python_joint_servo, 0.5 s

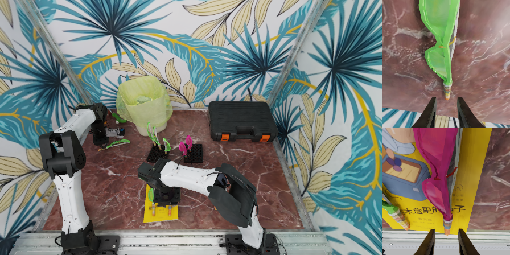R joints 62 115 86 -66 -9 60, 137 18 55, -22 -2 -98, 4 -100 1, 30. L joints 8 135 115 -72 -11 76, 443 394 41, -7 19 -98, -93 -37 -1, 30. Camera -33 -62 793, 62 -2 -79, -1 -100 1
right.servo_j([1.089, 2.014, 1.502, -1.160, -0.161, 1.043])
right.gripper.move(0.030)
left.servo_j([0.138, 2.350, 2.010, -1.253, -0.184, 1.318])
left.gripper.move(0.030)

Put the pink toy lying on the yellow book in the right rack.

right.servo_j([1.094, 2.010, 1.431, -1.080, -0.163, 1.064])
right.gripper.move(0.031)
left.servo_j([0.147, 2.375, 1.966, -1.191, -0.184, 1.338])
left.gripper.move(0.031)
